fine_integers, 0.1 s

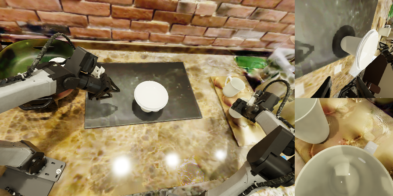R 521 -521 68, 62 -21 -76, -34 -94 -1, 81. L 320 123 162, 37 -62 -70, 37 -59 72, 42. Camera 2 -4 710, 53 -2 -85, 25 -95 18
52073,-52121,6785,28031,-4900,10490,8090,31986,12279,16223,22659,6389,2569,4217

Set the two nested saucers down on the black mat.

53419,-53372,7825,27095,-5290,11564,3919,32269,10041,17110,21853,6016,2876,4200
